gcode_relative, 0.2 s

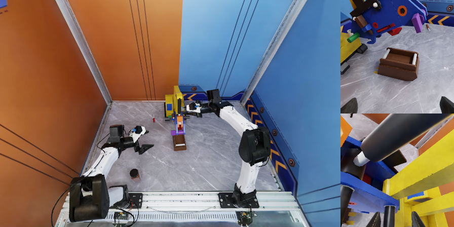R 441 -43 232, 21 89 -41, 84 5 54, 36. L 278 174 177, 36 -89 -29, -93 -38 0, 95. Camera -128 55 874, 65 0 -76, 0 -100 0

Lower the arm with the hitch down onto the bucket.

T1 G91 G1 X-0.4 Y-0.1 Z-0.2 A0.0 B0.0 C0.0 S36.5
T2 G91 G1 X0.0 Y0.0 Z0.0 A0.0 B0.0 C0.0 S95.1
